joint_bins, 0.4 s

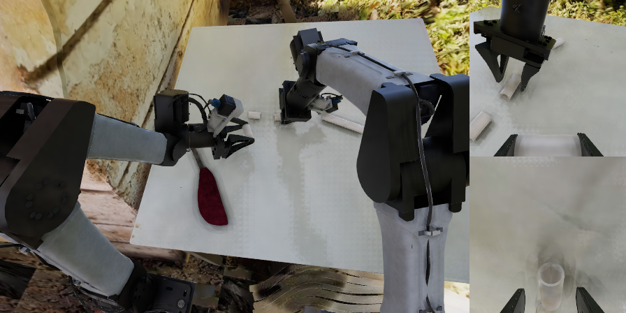R joints 19 139 115 -51 -12 99, 490 -19 24, 18 29 -94, -96 -17 -24, 44. L joints -3 106 42 27 56 32, 379 68 79, 40 -86 -33, -91 -42 1, 49. Camera 59 -5 550, 46 17 -87, 18 -98 -9

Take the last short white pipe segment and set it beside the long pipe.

128 117 131 114 126 129 120 128 128 128 128 128 128 15
